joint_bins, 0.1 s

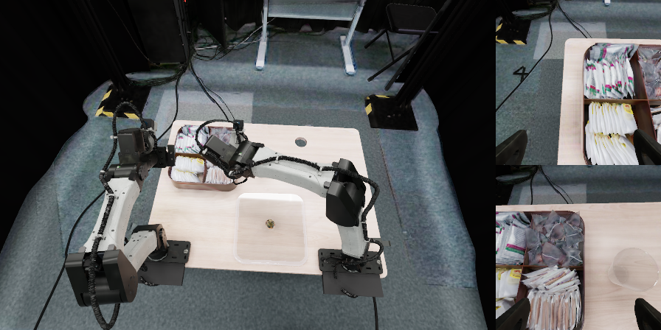R joints 66 115 100 -50 41 57, 293 71 175, 73 2 -69, 1 -100 -3, 93. L joints 8 52 39 -28 7 4, 290 330 169, 75 -1 -66, 0 -100 2, 94. Camera -186 20 909, 51 2 -86, 5 -100 1

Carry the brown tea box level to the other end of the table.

128 128 128 128 128 128 255 128 128 128 128 128 128 255
